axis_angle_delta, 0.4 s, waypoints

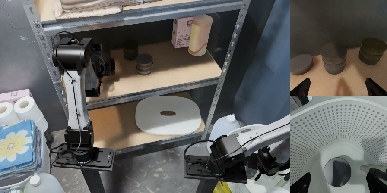R 177 -478 -211, 63 -10 -77, -18 -98 -1, 94. L 458 258 85, 98 7 -21, 7 -100 0, 94. Camera -417 -24 823, 67 6 -74, 9 -100 0

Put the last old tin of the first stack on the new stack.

right position: 0.0 0.0 0.0; rotation: -0.67 -0.58 0.46 0.1; gripper: 9.4
left position: -1.4 9.5 -3.7; rotation: -0.05 0.07 1.00 16.0; gripper: 9.5
